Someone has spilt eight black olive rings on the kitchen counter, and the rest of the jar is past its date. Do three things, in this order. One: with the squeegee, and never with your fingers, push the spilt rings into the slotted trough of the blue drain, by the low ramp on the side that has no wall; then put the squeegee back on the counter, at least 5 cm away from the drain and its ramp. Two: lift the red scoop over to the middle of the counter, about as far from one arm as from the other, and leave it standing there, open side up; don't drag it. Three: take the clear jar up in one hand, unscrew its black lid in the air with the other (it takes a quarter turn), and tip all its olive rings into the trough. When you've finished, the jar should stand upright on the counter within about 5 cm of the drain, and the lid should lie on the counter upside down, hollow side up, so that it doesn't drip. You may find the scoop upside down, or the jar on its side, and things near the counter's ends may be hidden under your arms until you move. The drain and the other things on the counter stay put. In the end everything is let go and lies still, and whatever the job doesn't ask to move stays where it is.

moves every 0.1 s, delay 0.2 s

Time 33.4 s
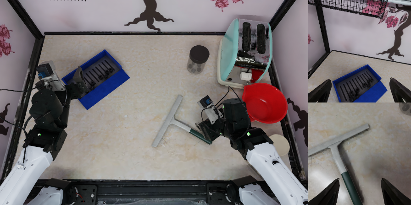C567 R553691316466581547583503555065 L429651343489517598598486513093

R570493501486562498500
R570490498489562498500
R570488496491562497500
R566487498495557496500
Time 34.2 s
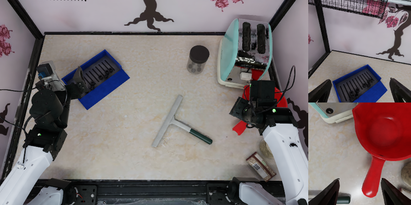C567 R588682320516590541586507450065 L429651343489517598598486513093

R522523496498516496500
R515524495497510496500
R512525493496507496500
R511517495497505495500
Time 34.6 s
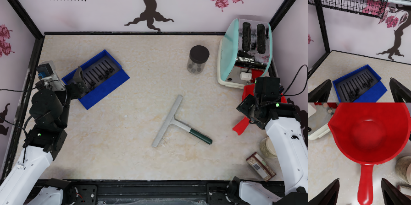C567 R594685320524590536574507433065 L429651343489517598598486513093

R511510497499505495500
R511506498499505495500
R511505498499504495500
R511505497498504495500
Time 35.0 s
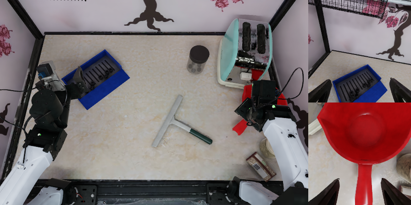C567 R594689319524591534573506432065 L429651343489517598598486513093

R511506497498504495500
R509505497498503496500
R507504498499503497500
R504501499
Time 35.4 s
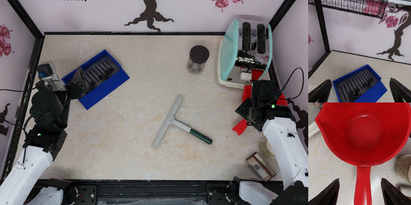C567 R596689319527590533572504430065 L429651343489517598598486513093

hold
hold
hold
hold
